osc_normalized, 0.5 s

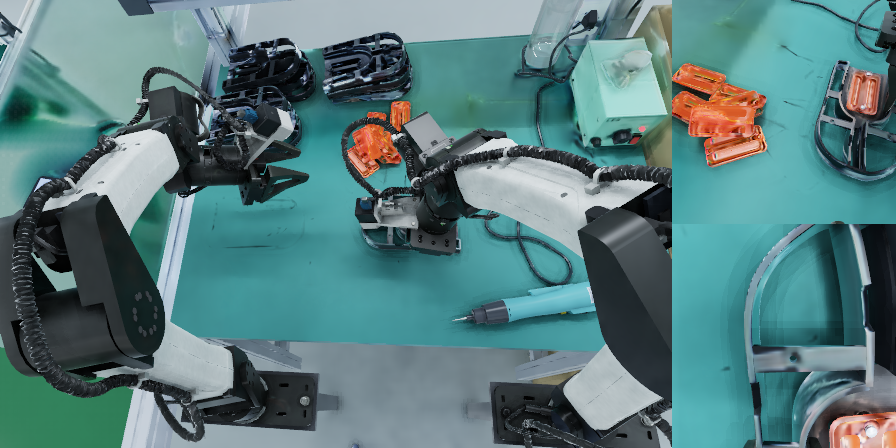R 251 -28 32, -3 22 -97, 100 -7 -5, 20. L 335 159 135, 28 -81 -51, -94 -34 2, 44. Camera 0 0 702, 38 15 -91, 5 -99 -14

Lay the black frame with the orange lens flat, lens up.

[-0.028, 0.000, 0.058, -0.006, -0.002, -0.005, 0.27, 0.000, 0.000, 0.000, 0.000, 0.000, 0.000, 0.08]
